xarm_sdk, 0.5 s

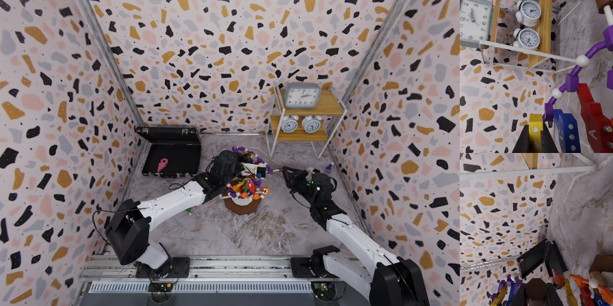R 331 -191 208, 88 41 -25, -25 -5 -97, 16. L 351 -28 276, 76 -59 -27, -38 -7 -92, 11. Camera -129 62 879, 64 -2 -77, 0 -100 2
right.set_servo_cartesian([331.4, -191.3, 207.7, -104.4, 3.2, -65.5])
right.set_gripper_position(142)
left.set_servo_cartesian([351.1, -27.6, 275.6, -106.3, -16.0, -123.3])
left.set_gripper_position(99)

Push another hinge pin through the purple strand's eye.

right.set_servo_cartesian([327.6, -183.3, 206.9, -104.6, 3.1, -66.2])
right.set_gripper_position(121)
left.set_servo_cartesian([349.5, -25.3, 272.7, -106.8, -16.2, -123.6])
left.set_gripper_position(0)
